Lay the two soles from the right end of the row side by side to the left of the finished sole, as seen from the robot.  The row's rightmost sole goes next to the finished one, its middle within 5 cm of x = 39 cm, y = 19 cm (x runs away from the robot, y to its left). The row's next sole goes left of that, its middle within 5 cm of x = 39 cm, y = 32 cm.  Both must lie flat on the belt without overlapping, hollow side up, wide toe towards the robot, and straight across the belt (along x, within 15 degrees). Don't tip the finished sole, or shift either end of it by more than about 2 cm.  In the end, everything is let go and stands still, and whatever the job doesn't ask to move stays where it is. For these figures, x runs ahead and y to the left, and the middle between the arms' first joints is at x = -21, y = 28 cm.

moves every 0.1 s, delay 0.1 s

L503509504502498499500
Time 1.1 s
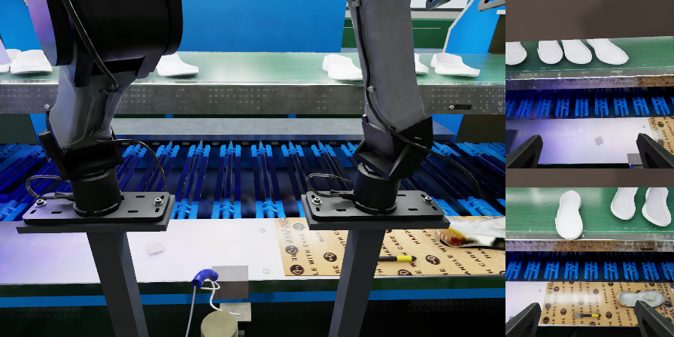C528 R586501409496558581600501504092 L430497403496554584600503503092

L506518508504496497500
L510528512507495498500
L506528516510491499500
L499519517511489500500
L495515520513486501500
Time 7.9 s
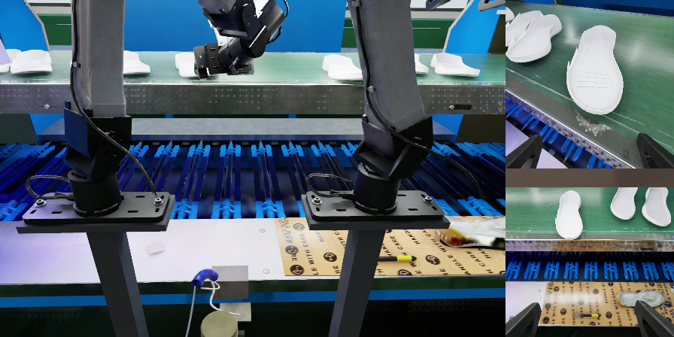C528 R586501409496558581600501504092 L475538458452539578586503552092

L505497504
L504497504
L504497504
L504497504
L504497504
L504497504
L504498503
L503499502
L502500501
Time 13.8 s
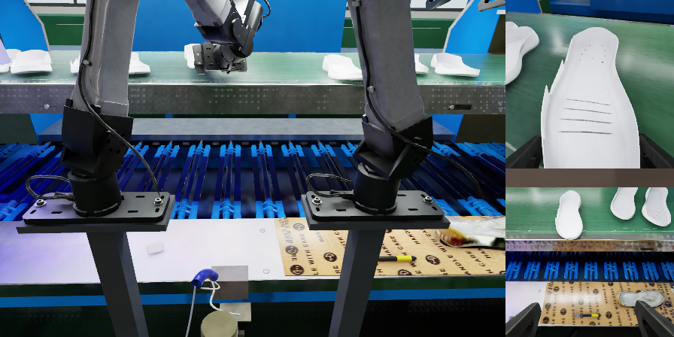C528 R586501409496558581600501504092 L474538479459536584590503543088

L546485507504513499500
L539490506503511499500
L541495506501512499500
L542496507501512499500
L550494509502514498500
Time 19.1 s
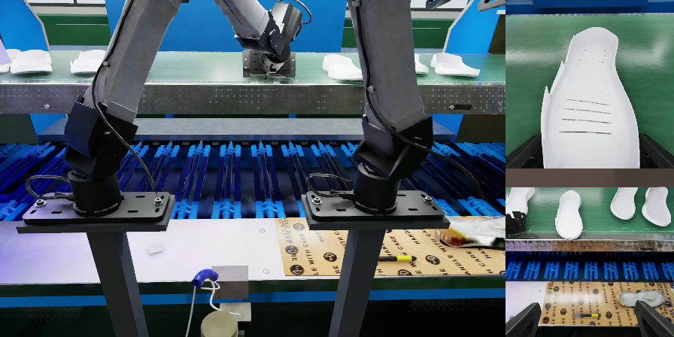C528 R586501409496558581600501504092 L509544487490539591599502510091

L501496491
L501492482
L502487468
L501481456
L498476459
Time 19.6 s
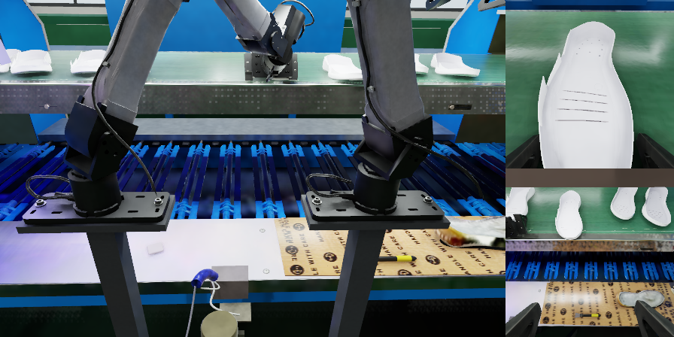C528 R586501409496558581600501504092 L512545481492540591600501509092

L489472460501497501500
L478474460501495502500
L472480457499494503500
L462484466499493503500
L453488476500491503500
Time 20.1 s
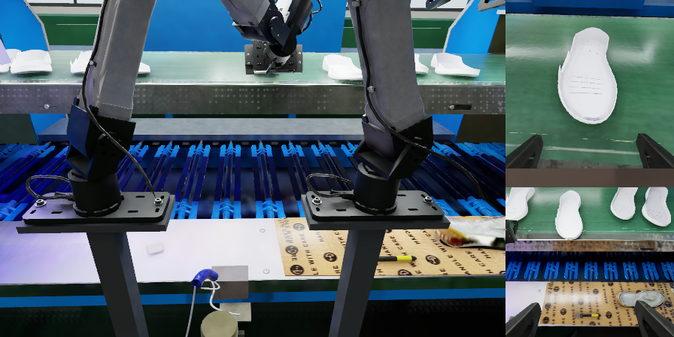C528 R586501409496558581600501504092 L511538469492539592600498509092

L444494484499489504500
L439496489499489504500
L436496492500488503500
L437495492500488503500
L441493492501489502500
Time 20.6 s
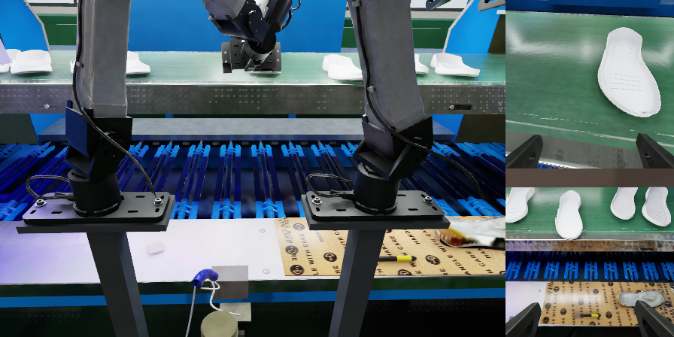C528 R586501409496558581600501504092 L492537465482541590598500520092

L443492492501490502500
L443492491502490501500
L444491492502491501500
L445491492502491501500
L447492492501492501500
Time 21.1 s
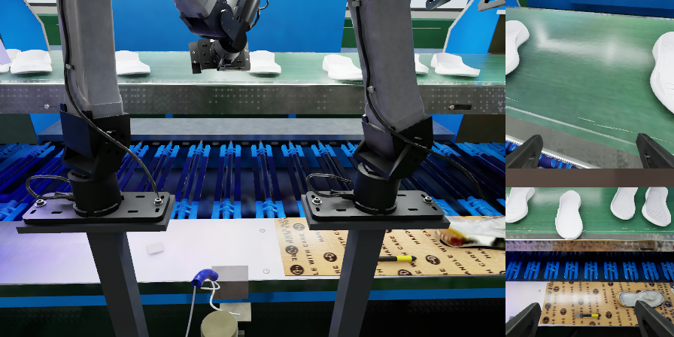C528 R586501409496558581600501504092 L472537464470540586594500533092

L449493492501493501500
L450495492501494502500
L452496492500495502500
L452497492500496502500
L453497493500496502500
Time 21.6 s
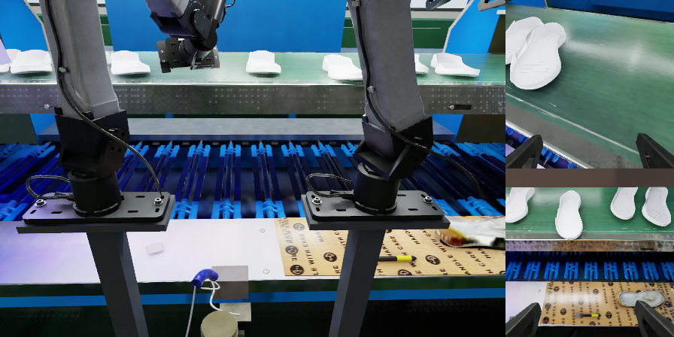C528 R586501409496558581600501504092 L452536463459540582590500545092

L455497493500497501500
L470497494
L475498495
L478499496501503502500
L476500495501502502500
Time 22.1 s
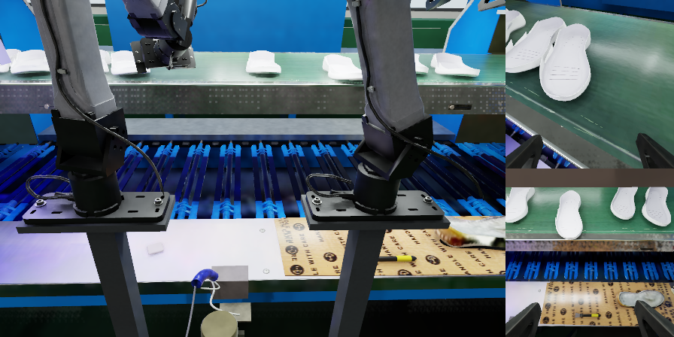C528 R586501409496558581600501504092 L438537464455541580587500549092

L478498495501502502500
L487496495501503502500
L489496495501503501500
L490498495501503501500
L489498494501503502500
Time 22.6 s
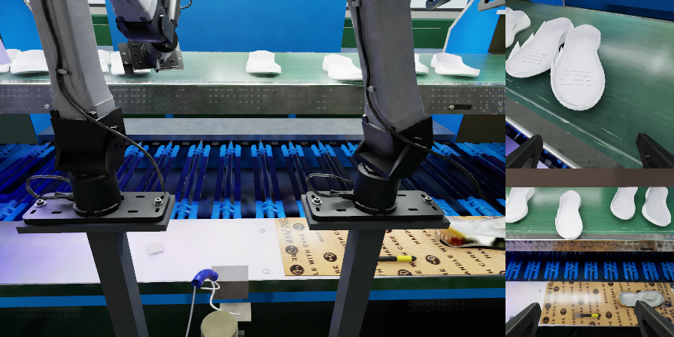C528 R586501409496558581600501504092 L432537464455540580587500549092

L489499494501503502500
L490499494500503502500
L490499494
L492499494
L495499494
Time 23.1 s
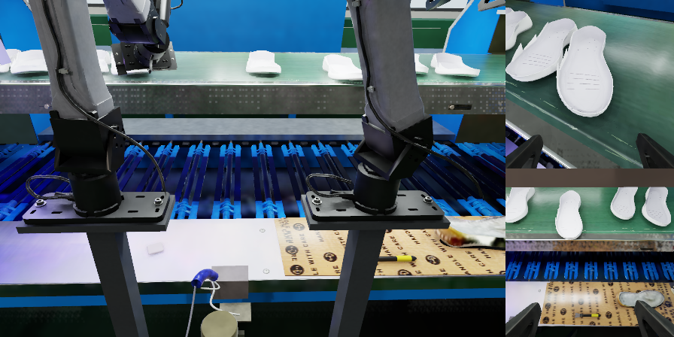C528 R586501409496558581600501504092 L428538465455540580587499549092

L498499493
L499499493
L498499492
L498499492
L498499492
L498499492
L498499492
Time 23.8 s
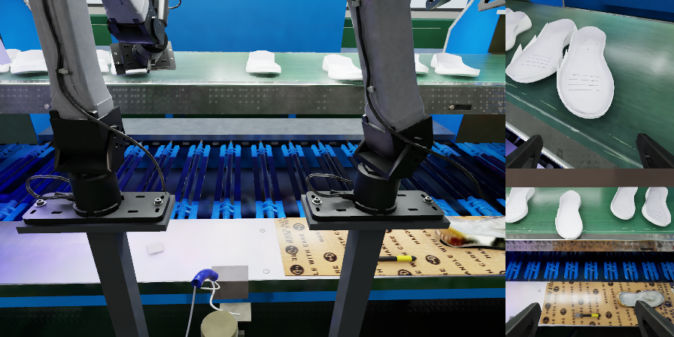C528 R586501409496558581600501504092 L428538465456540580588500548092

L498498494
L498495497
L499495499
L499498499
L499498499
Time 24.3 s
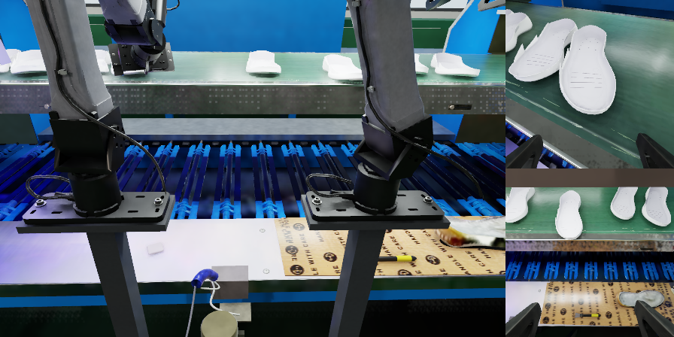C528 R586501409496558581600501504092 L428538463457540581588501547092

L499498499
L500498499
L500498499
L500498499
L500498499
L500498499
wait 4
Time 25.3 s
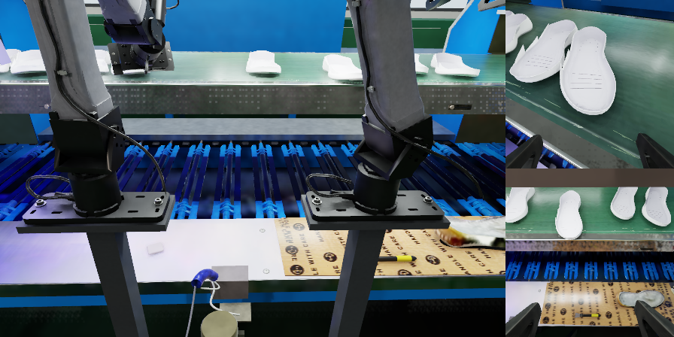C528 R586501409496558581600501504092 L428538463457540581588501547092

hold
L496505507
L492510513500499500500
L487515523
L486521530
L491513528
L493501529
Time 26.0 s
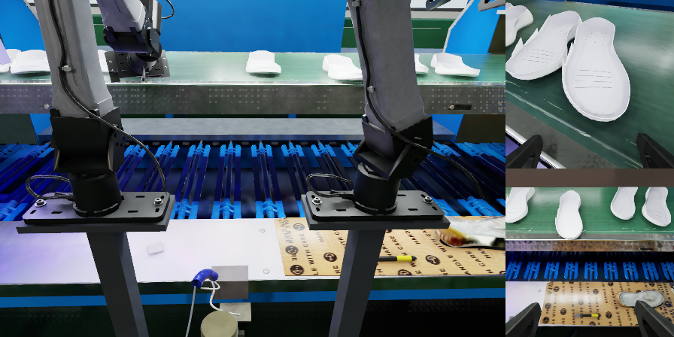C528 R586501409496558581600501504092 L423544467455542579587502549092

L494496529504501500500
L493497530503501500500
L494502526
L495502522
L496501520
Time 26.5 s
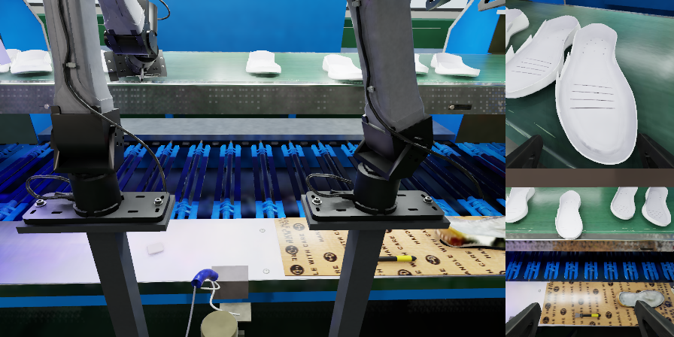C528 R586501409496558581600501504092 L420543474455540580587501549092

L496501519
L497502518
L496503518
L496503517
L497503515
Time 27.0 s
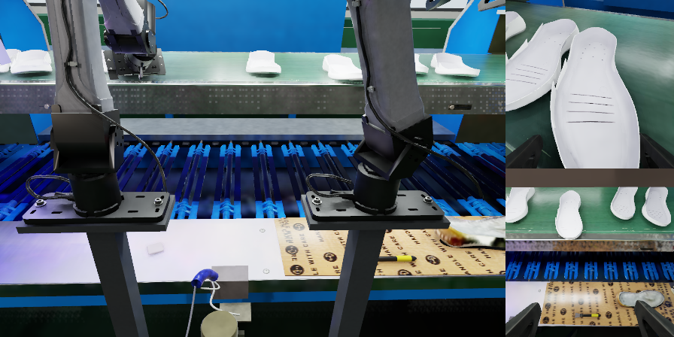C528 R586501409496558581600501504092 L418543478455539581588501548092

L498504512
L499505510
L499504510
L499504510
L499504510
L499504509
L499504509
L499504509
L499504509
L499504509
L499504508
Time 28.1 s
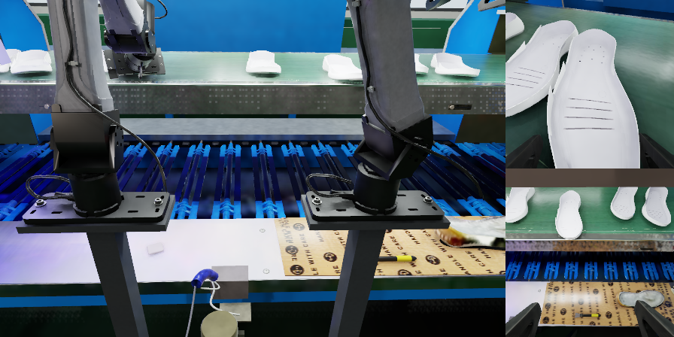C528 R586501409496558581600501504092 L418543479456539581588500548092

L500502505
L500501502
hold
hold
L500500501500500500494
L500500501500500500494
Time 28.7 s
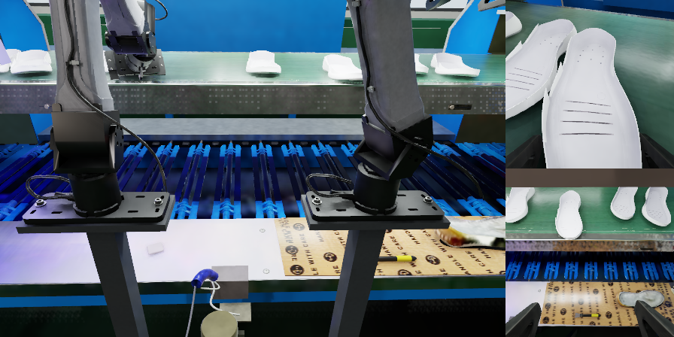C528 R586501409496558581600501504092 L418544481456539581588501548091

L500500501500500500488
L500500501500499500488
L500500501500499500494
L500500501500499500494
L501488501502499501494
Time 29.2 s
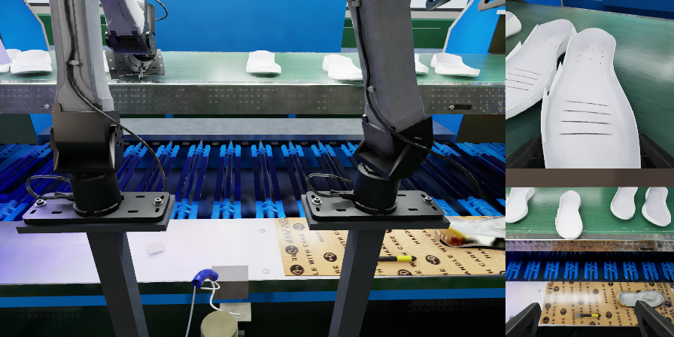C528 R586501409496558581600501504092 L418544481456539581588501548088

L502476501504499502504
L514468501505502502500
L525462500506504503500
L537464500506507503500
L546467500506509502500
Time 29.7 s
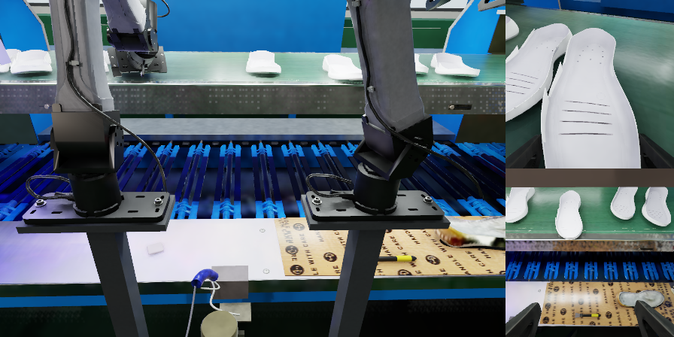C528 R586501409496558581600501504092 L423540482459537583590501544089

L545474500505509501500
L544479499504508501500
L544480498503508501500
L543480498503508501500
L544480499503508500500
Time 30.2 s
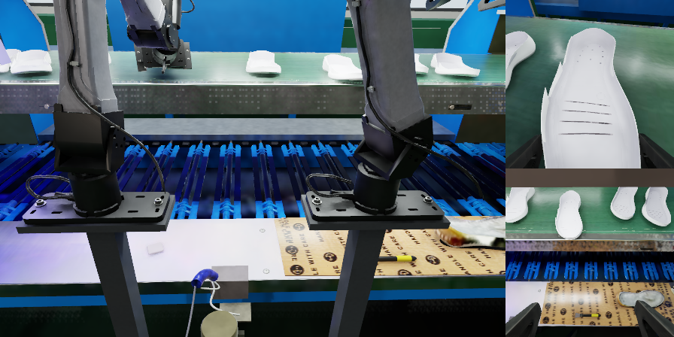C528 R586501409496558581600501504092 L440539483470537588595501532089

L543480500504508500500
L543482500504508500500
L544485500503509500500
L545488500502509500500
L545491501501509500500
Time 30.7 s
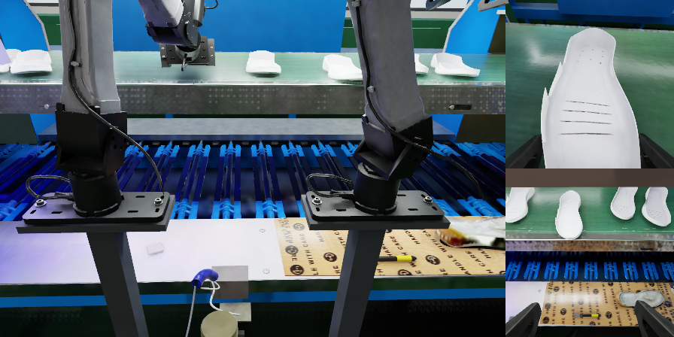C528 R586501409496558581600501504092 L457536484482535592598500519089

L545498501500509501500
L542505500498508501500
L537507499498508501500
L524504498498505501500
L517506499498504500500
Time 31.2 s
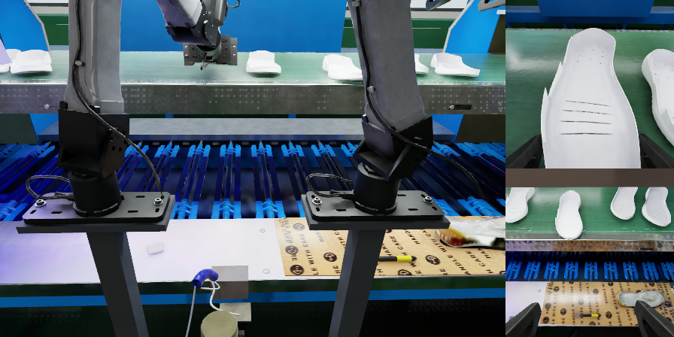C528 R586501409496558581600501504092 L473536485493535593600500507089

L514508499498503500500
L515512499498503500500
L515512498498503500500
L513506498499503499500
L510502499
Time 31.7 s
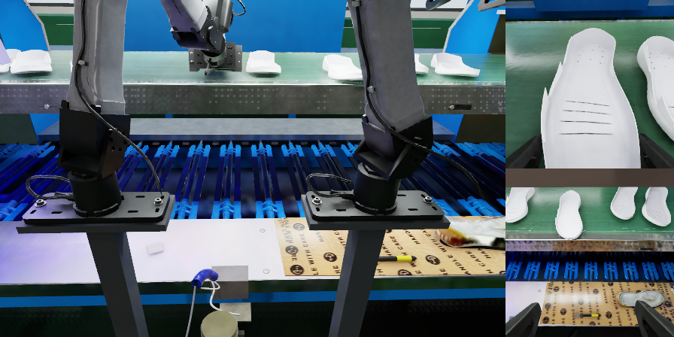C528 R586501409496558581600501504092 L476541485494538592600502506089

L509502499500502499500
L509505499
L508507499499501499500
L509505499
L509501499
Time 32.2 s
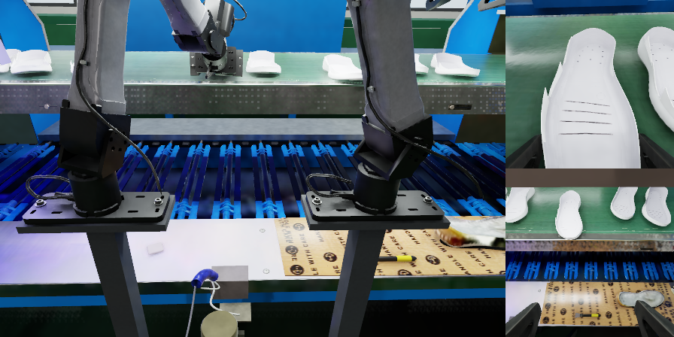C528 R586501409496558581600501504092 L476543485494540592600502505089

L508500499
L508500499
L508500499
L508500499
L508500499
L508499499
L507499499
L504499499
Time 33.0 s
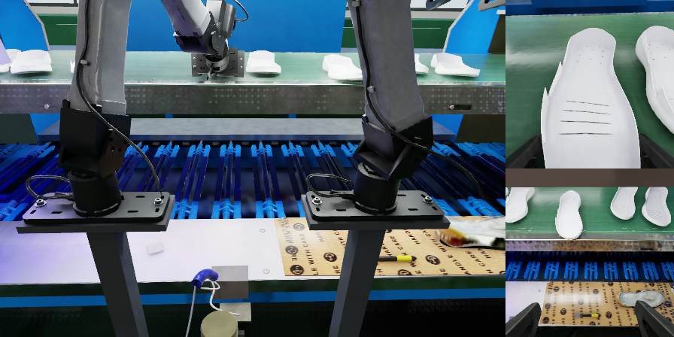C528 R586501409496558581600501504092 L477544485495540592600502504089

hold
hold
hold
L501499500500500499514
hold
hold
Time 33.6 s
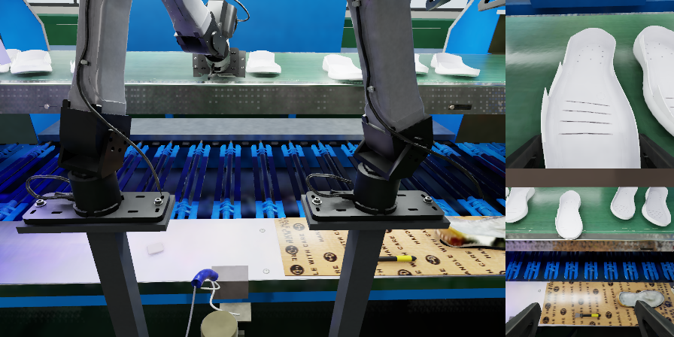C528 R586501409496558581600501504092 L478544485495539592600502504090

hold
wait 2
L500498490
L500497481
L499494466
L498491453
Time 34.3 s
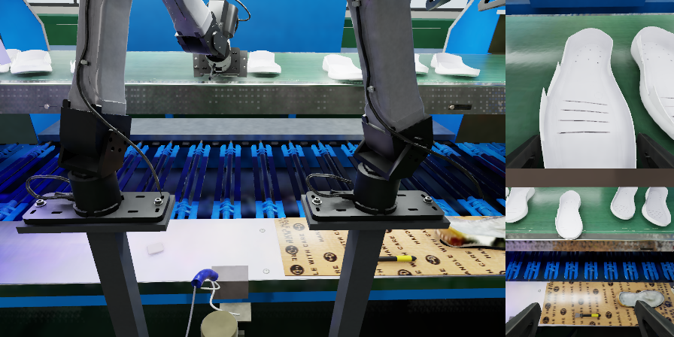C528 R586501409496558581600501504092 L479545482497540591600501503092

L495487461
L491483463502497500500
L487488460501496501500
L486492453499495502500
L487491456499495502500
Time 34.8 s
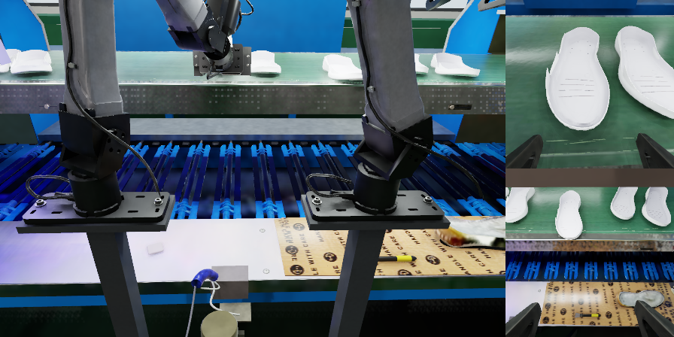C528 R586501409496558581600501504092 L482538467501538593600498500092

L486494462498495503500
L483500467497495504500
L483506471496495505500
L483508477496495505500
L484509479496495505500
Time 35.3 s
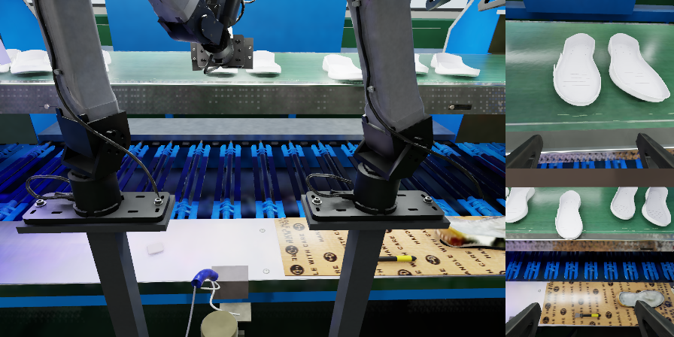C528 R586501409496558581600501504092 L483533458501536593600497500092

L483508480496495504500
L484507480497496504500
L484506481497496504500
L484507481497496505500
L485508481497496505500
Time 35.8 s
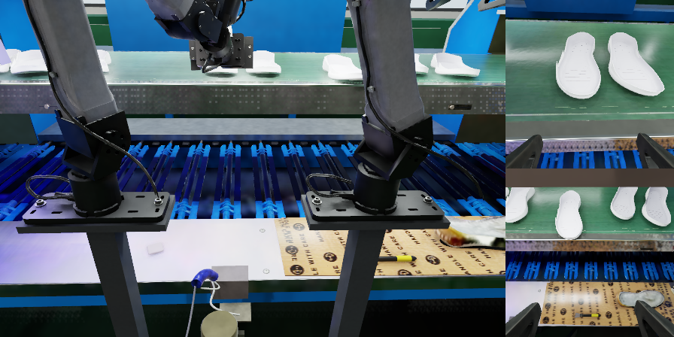C528 R586501409496558581600501504092 L483532454501536593600496500092

L484509483497496505500
L484509486497496505500
L484510489497495505500
L484510490497496505500
L485510490497496504500
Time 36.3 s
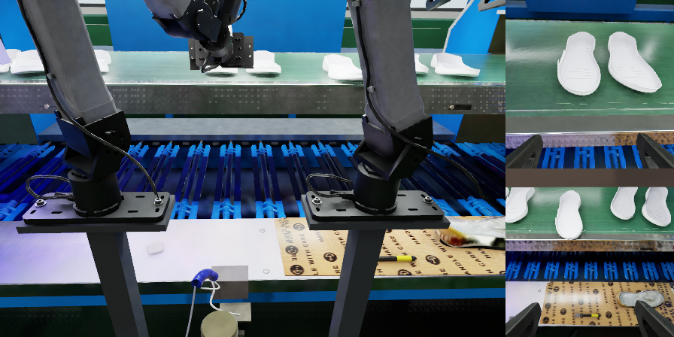C528 R586501409496558581600501504092 L483532452501536593600497501092

L485510490497496504500
L485510490497496504500
L485510490497496505500
L485510490497496505500
L485509490497497505500
L485509490497497505500
L485509491497497505500
L485509491497497505500
L485509491497497505500
L485509491497497505500
L485509491497497505500
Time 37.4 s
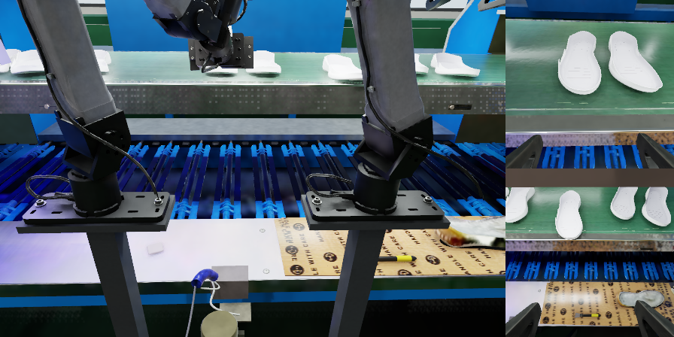C528 R586501409496558581600501504092 L483532452500537593600497501092

L487507492497497504500
L491505495498497503500
L495503498
L496503499
L497502499
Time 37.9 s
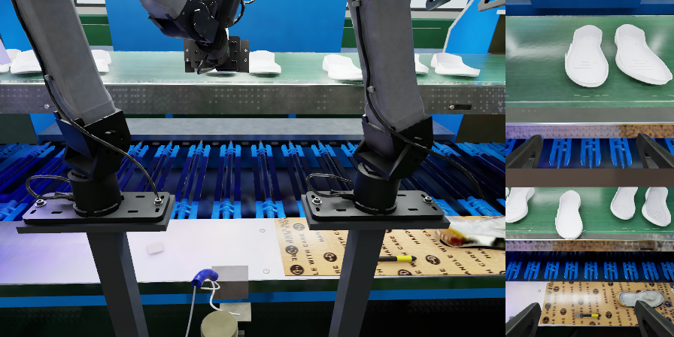C528 R586501409496558581600501504092 L480534450497539592600500503092

L497502499
L497502499
L498502499
L498502499
L498502499
L498502499
L498502499
L498502499
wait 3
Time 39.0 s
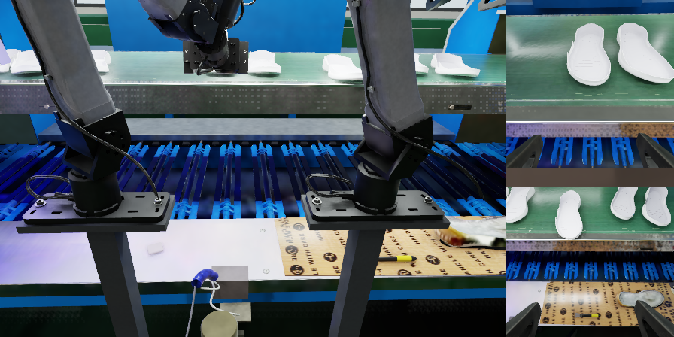C528 R586501409496558581600501504092 L479534450496539592600501504092

hold
hold
hold
hold
hold
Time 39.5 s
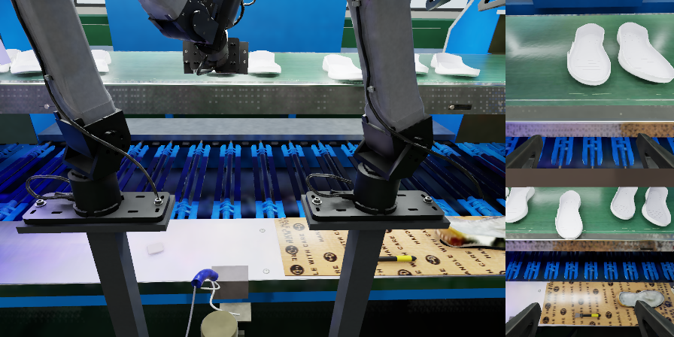C528 R586501409496558581600501504092 L479535450496539592600501504092

done
